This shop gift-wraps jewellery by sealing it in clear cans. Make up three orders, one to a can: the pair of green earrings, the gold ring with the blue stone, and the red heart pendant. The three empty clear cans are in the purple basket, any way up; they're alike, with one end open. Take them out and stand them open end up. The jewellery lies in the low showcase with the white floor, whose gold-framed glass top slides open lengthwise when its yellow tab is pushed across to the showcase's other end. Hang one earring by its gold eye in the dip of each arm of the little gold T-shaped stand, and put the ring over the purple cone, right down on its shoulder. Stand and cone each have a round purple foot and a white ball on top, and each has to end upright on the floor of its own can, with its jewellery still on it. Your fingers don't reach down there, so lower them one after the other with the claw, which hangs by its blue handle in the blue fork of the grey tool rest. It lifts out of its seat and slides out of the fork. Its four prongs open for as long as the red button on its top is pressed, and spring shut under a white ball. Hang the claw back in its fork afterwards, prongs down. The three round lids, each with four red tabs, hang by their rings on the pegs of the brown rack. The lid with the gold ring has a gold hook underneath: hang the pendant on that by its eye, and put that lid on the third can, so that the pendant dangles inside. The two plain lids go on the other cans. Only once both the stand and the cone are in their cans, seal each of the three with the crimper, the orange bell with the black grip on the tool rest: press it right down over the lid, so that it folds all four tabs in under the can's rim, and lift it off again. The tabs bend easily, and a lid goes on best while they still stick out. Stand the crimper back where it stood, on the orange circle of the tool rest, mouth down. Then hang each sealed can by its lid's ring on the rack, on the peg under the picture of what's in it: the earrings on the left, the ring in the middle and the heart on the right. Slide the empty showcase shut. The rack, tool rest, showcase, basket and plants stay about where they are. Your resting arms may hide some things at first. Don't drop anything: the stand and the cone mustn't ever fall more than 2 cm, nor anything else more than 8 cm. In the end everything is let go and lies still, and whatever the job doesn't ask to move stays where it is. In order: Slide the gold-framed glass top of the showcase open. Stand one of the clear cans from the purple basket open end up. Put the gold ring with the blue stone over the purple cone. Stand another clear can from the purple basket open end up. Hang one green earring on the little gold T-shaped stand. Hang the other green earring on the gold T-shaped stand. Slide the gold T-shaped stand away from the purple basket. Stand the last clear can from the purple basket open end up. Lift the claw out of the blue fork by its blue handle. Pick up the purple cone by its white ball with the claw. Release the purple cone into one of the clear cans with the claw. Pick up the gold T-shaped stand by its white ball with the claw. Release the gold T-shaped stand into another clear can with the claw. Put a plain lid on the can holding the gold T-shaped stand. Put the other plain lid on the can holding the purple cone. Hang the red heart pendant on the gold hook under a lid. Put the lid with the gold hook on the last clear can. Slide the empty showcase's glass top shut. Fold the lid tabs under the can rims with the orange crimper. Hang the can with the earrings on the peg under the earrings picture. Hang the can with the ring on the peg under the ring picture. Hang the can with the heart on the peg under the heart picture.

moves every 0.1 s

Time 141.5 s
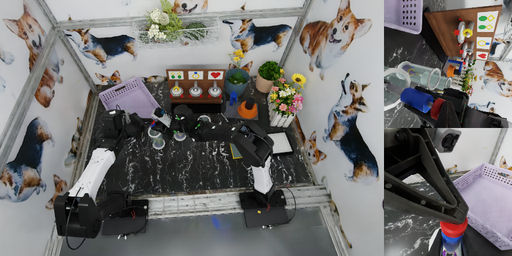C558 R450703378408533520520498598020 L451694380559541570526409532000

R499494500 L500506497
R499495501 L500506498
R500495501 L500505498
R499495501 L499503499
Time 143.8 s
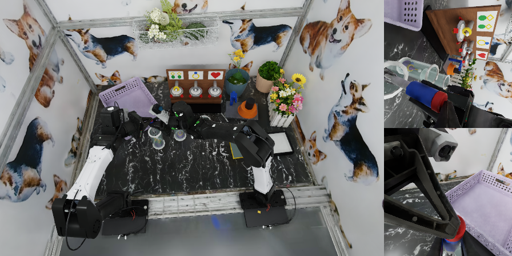C558 R448696379407530520520496598020 L451689379559545568526411536000

R506488495 L500473503
R506492495 L500473504
R506495495497501498490 L500472505503500500500
R507497495497501497490 L500470506504500500500
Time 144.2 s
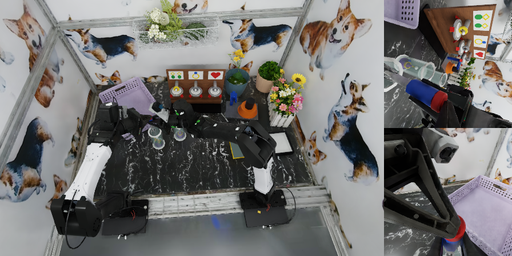C558 R448692379406527521520495598020 L451685379559546566526412538000

R507498495496500496490 L500467507505500500500
R507495495496500496490 L499463506506500500500
R506494495495500495490 L499460506507500500500
R505490494495500495490 L498458504507500500500
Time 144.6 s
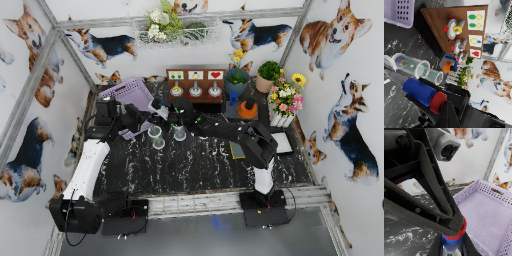C558 R448687379406526522521494598020 L452678379559547566527412539000

R505488493495500495490 L497458503507500500500
R506489493495500494490 L496459502506500500500
R506491493494500494490 L496461502505500500500
R506497493493500493490 L497468502505500500500
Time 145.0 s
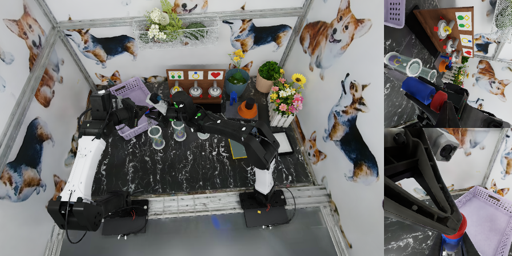C558 R447678380405524522521493598020 L451669379559546567526411538000

R506503492493500493490 L497473502505500500500
R506510492493500493490 L498480501505500501500
R506512492494500493490 L498483502506501501500
R506512492494500494490 L498484503507501500500
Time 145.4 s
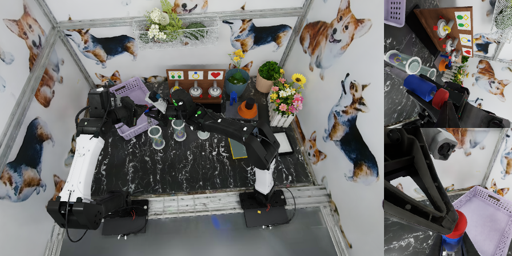C558 R447677380406526522521494598020 L451668378559547566526412540000

R506511493494500494490 L498483504507500500500
R506511493495500495490 L498482505507500500500
R506510493495500495490 L499483505507500500500
R505510493495500495490 L499483505507500500500
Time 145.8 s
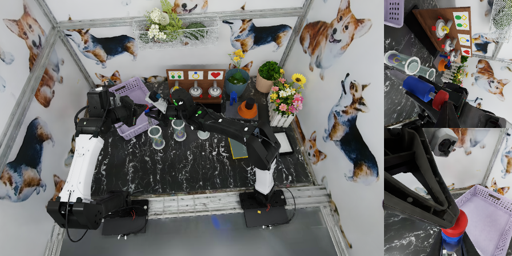C558 R448676379406527521521494598020 L451666378559546566526412539000

R504512494495500495490 L499487504506500500500
R502513496496500496490 L499490504505500500500
R501514498497500496490 L500491503505500500500
R500513500497500497490 L501492502504500500500
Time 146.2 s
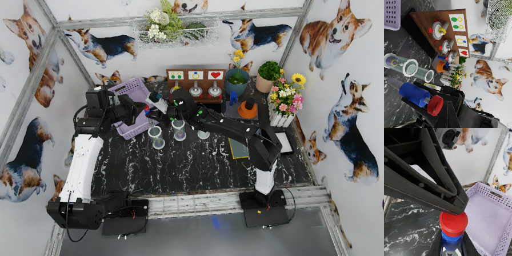C558 R449677378407529521520496598020 L450665379559545568526411536000

R500511500 L501494501
R500509501 L501496500
R500508501 L501498500
R499507501
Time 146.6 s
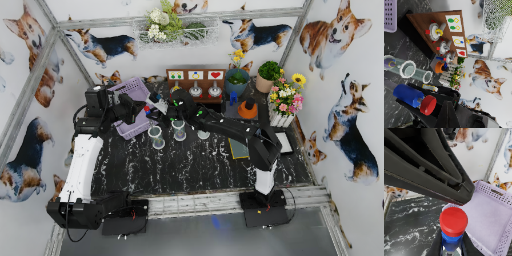C558 R449678378407531520520497598020 L450664380559543569526410534000

R499506501
R499505501
R499505501
R499504501
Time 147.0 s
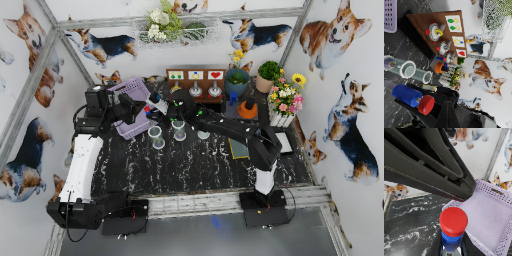C558 R449678378407531520520497598020 L450664380558543569526410534000

R499503501
R499503501
R499503501
R499502501
hold
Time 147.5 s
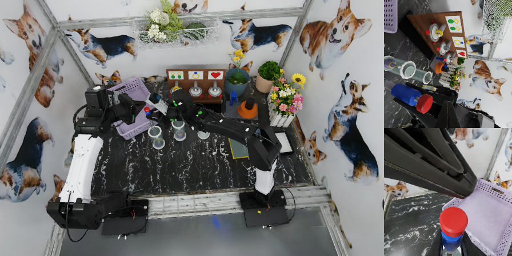C558 R449679378407532520520497598020 L450664380558543569526410534000

hold
hold
hold
R511497501501503500490 L503502507501501504500
R522496502501506500490 L506504515503501508500
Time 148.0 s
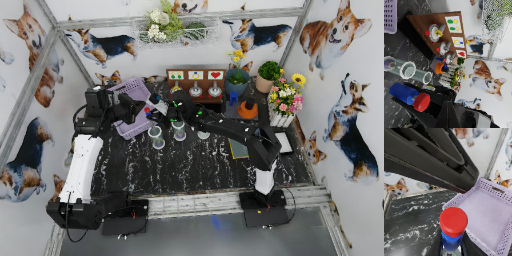C558 R450682378408533520521498598020 L450663380558543569528410533000

R547491502500512500490 L514508534507502517500
R567475500502517502490 L520514550509502526500
R583463502504522503490 L526518561512502533514
R588463503504525503490 L527519564515501537512
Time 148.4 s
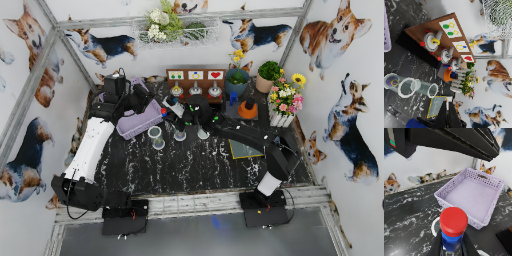C558 R469679377412534534536498593020 L459666394551551569549417525007

R588474505502528501490 L530520560517501539521
R589486506500530500490 L532521557518501540512
R590496510499533499490 L536524551518501540519
R591502513498535498490 L538528547517501541513
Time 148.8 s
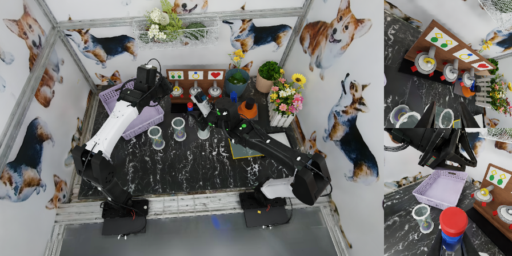C558 R496674379426532559561497579020 L473673410535556575578438510032

R590509520498538499490 L541534540517501541519
R588515525498539499490 L544537535517502541512
R582528533499540499490 L544542526516501540507
R576534538500539500490 L545543521515501539500
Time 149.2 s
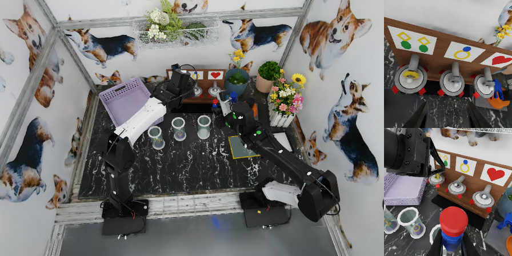C558 R522682388454536581586497550020 L491685419519556581596471498047

R567538544502537501490 L532536515513499532500
R560536549505535502490 L521527512511498525500
R551533552508531503490 L505514510508497516500
R546529552510528503490 L497504511506496509500
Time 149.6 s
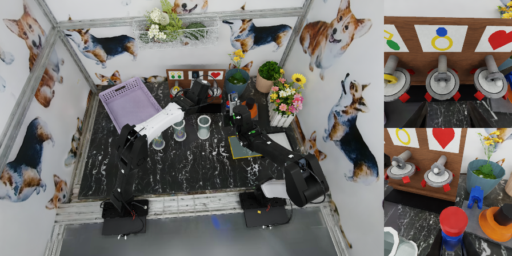C558 R539703403484542589598495519020 L500693420509552585600494493047

R535514547512522503490 L495502509504497505500
R526503542513516503490 L496506507502498504500
R517490535513510504490 L497509505500498503500
R512484533512506504490 L497511504499498503500
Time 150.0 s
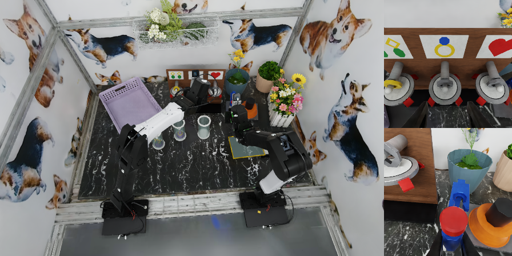C558 R546714414498540592600494505020 L500691421507550587600496495047

R508479528511504503490 L497511504499498503500
R504478523510502503490 L498510503
R502480515508501502490 L498505502
R501482510507500501490
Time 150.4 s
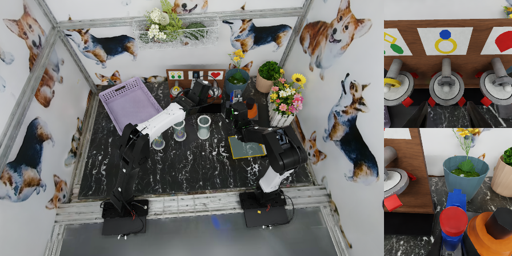C558 R547713419499536593600496502020 L499694422505551586600498496047

R501483508506500501490 L499498500
R501484507505500501490
R502485506504500501490
R502486506504500501490
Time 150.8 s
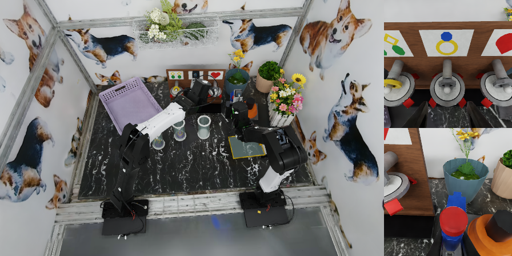C558 R547712420499535594600497502020 L499693422504550586600498496047

R501487505504500500490
R500491503503500500490
R499494501
R500496501
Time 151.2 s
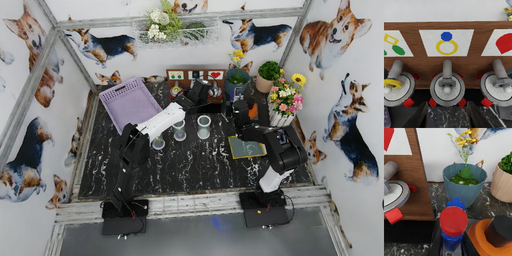C558 R547709421499532595600498502020 L499694422504550586600498496047

R500497500
R500498500
hold
hold
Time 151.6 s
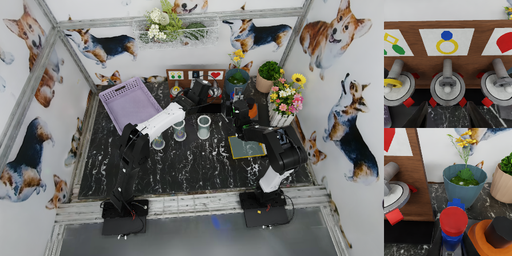C558 R547709421499532595600497502020 L499694422504551586600499496047

R500499501 L500500504
R500499503 L500501507
R501499506 L500503515
R502500508 L500509522
R503503510 L500516524
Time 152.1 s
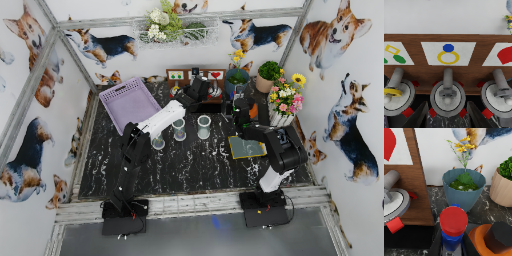C558 R548706423500530596600497501020 L499692427504549587600497498047

R502507510 L501521522498502502500
R501510511 L502522516498502502500
R502511512 L504521513499503501500
R502511512 L505518509
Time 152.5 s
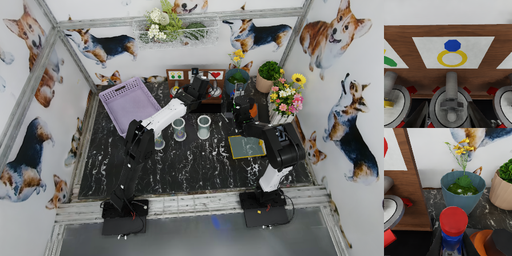C558 R549706427500529596600497501020 L498698432502551586600499498047

R501511512 L505515509
R501511509 L504514507
R501512507 L504516505
R500513505 L503516503
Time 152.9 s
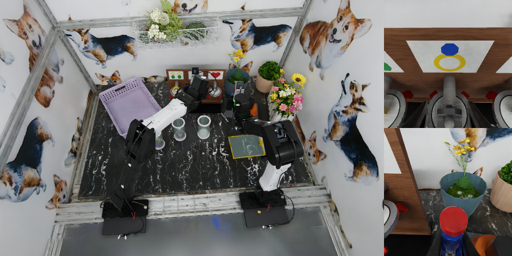C558 R549707429500530596600497501020 L499698433503549587600498497047

R500514503 L502516502
R500515502 L501515502
R500516502 L501515501
R499516501 L501515501
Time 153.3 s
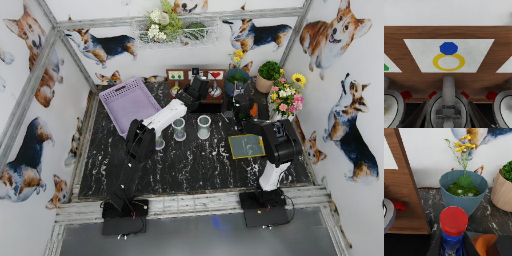C558 R549708430500530595600497501020 L499699434504549587600498497047

R500516501 L501514501
R500514500 L501508501
R500513500 L501502501
R500513500
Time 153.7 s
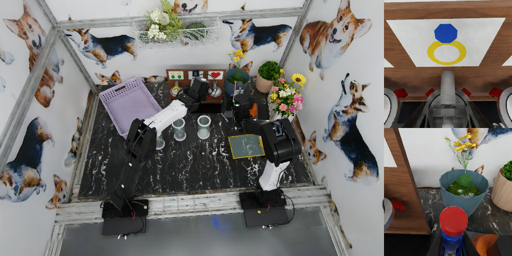C558 R549709430500530595600497501020 L499703434505551586600499496047

R500513500 L500498500
R500513499
R500512499
R500508498
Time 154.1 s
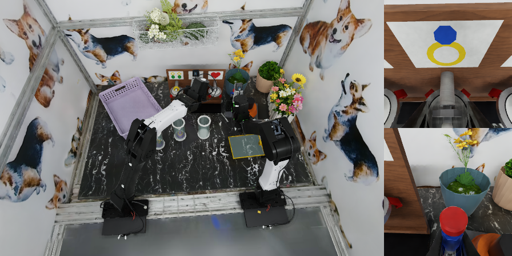C558 R549711431500530595600497501020 L499703434505550586600498495047

R500505498
R500503498
R500503498
R501503498
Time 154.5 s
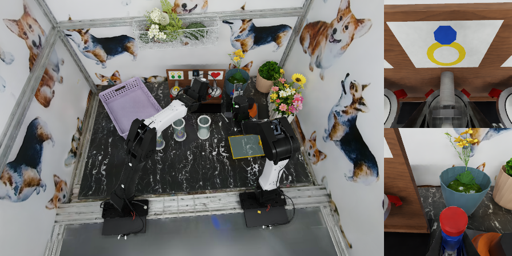C558 R549712430499531595600497502020 L499703434505550586600498495047

R501502499
hold
hold
hold
R500500499500500500525 L499499500500499500470
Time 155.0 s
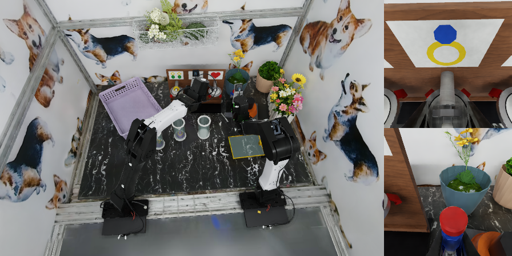C558 R549712430499531595600497502022 L499703434505550586600499495041

R500500499500500500525 L500499500500499500470
R500500499500500500521 L500499500500499500484
L500499500500500500488
L500499500500500500488
R500501500 L500498500500500500488
hold
R500500500 L500497500
L500496500
